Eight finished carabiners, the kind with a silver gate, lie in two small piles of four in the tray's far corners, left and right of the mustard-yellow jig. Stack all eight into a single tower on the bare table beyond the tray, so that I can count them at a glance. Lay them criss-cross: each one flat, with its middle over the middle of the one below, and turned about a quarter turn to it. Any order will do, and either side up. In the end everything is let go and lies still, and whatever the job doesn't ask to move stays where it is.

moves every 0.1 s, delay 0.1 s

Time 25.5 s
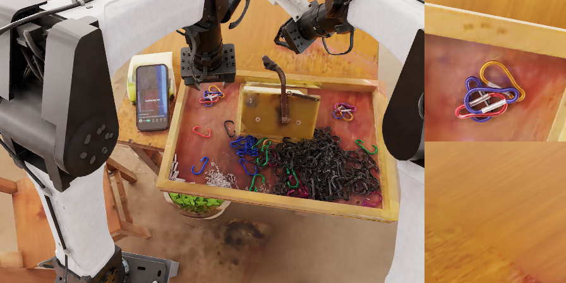C567 R527631372455578544570500572022 L489628336499600506600501503052

R487504514
R488506512
R493507509
R498504510
R499505511502502499500
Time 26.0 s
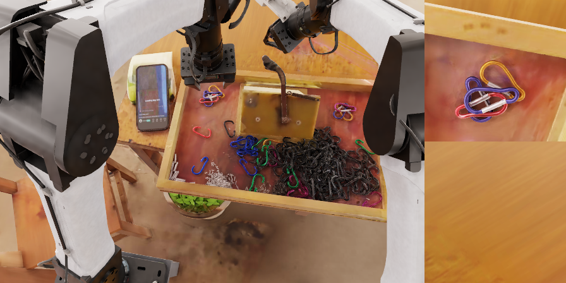C567 R521635376453577543569501573022 L489628336499600506600501503052

R500505511503501499500
R501501511504501499500
R502501510503501499500
R502500508503501499500
R502501506502501499500
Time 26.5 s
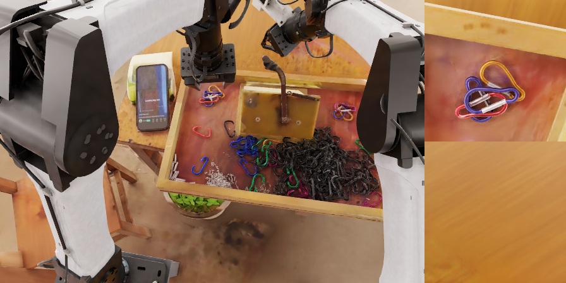C567 R520639377453577542569502573022 L489628336499600506600501503052

R502502505
R503505503
R503507502500501498500
R503507501
R503505501
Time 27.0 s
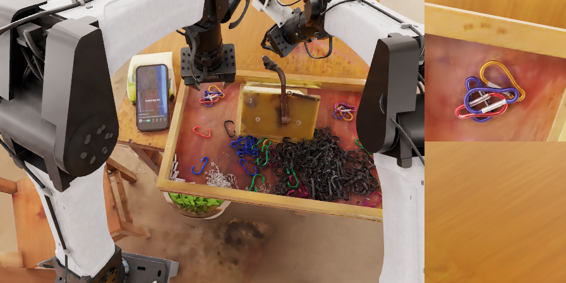C567 R520640377453577543569501573022 L489628336499600506600501503052

R503503502
R503502502
R503502502
R503502502
R503502502
R503502502
R503502502
R502500502
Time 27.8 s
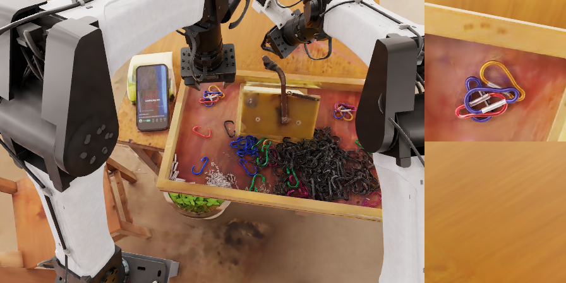C567 R520641377453577543569502573022 L489628336499600506600501503052

R502499502
R501497502
R500496502
R500496502
R500496502501500500514
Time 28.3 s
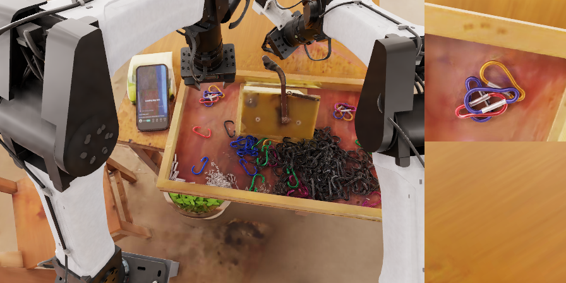C567 R521642377454578543569501572022 L489628336499600506600501503052

R500496502501500500513
R500496502501500500508
R500496502
R500496502
R500496502
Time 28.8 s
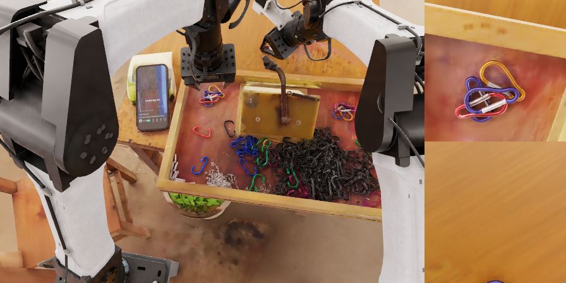C567 R521642377454578543569501572035 L489628336499600506600501503052

R500497502
R500498501
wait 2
R503487501502501502500
R506474503504501503500
R505468503505501504500
R503462502507500505500
R504456496506499505500
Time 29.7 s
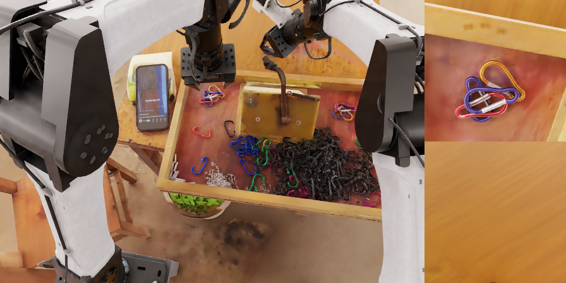C567 R520640378454578544569500572035 L489628336499600506600501503052

R507452491505498503500
R517451482499507501500
R525455472493516499500
R535462455486524496505
R544468445482530494505
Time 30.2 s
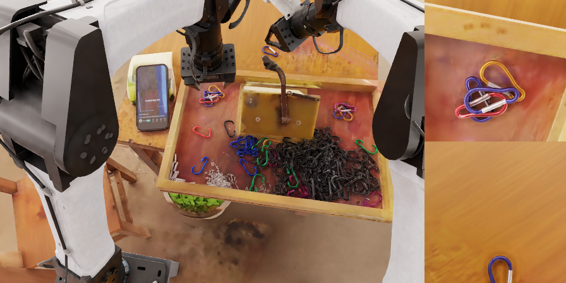C567 R524630372457578544574503568036 L489628336499600506600501503052

R550473437480533493506
R553477434479535493500
R554482432478535492505
R553486431478535492500
R552490428477535492505
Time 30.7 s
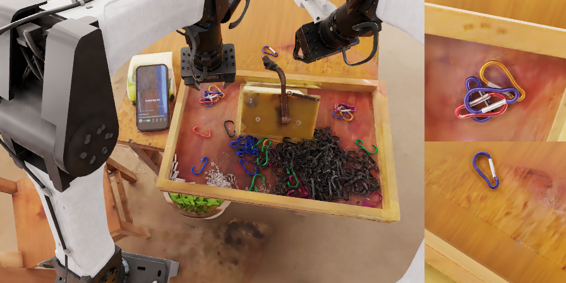C567 R539622351479591535593508535045 L489628336499600506600501503052

R551492426476535492500
R545495432477534492500
R539498438478532492500
R530502452485522494500
R524504463492512495500
